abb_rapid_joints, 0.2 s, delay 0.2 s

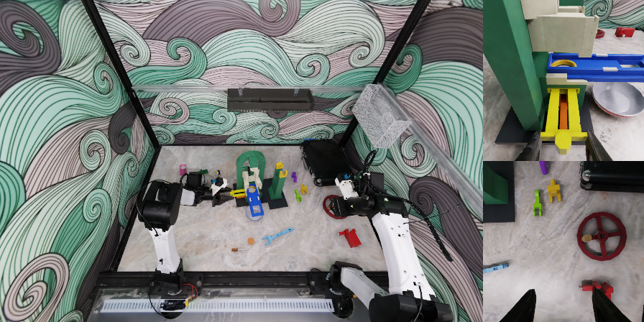R joints -11 60 59 -64 -9 -17, 236 -321 190, 46 8 -88, 15 -99 -1, 55. L joints -7 114 49 21 67 42, 362 106 63, 17 -95 -27, -98 -18 0, 42. Camera -126 57 887, 64 0 -76, 0 -100 0
T_ROB_R: MoveAbsJ [-10.7,59.6,59.4,-64.1,-9.4,-17.1], vmax, fine, tool0;
T_ROB_R: g_MoveTo 55.0;
T_ROB_L: MoveAbsJ [-6.8,114.5,48.5,21.1,67.2,42.0], vmax, fine, tool0;
T_ROB_L: g_MoveTo 41.5;

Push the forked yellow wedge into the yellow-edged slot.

T_ROB_R: g_MoveTo 55.7;
T_ROB_L: MoveAbsJ [-9.4,115.9,48.7,26.3,65.4,37.6], vmax, fine, tool0;
T_ROB_L: g_MoveTo 39.5;
